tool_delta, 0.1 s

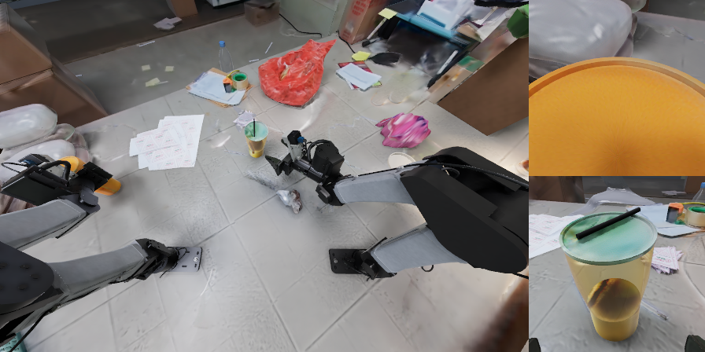R 43 442 306, -75 18 64, 65 0 76, 91. L -598 445 203, -68 44 58, 65 0 76, 82. Camera 553, 0 91 42, 100 0 0

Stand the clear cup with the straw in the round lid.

R498498537499499501501 L500500500500500500480
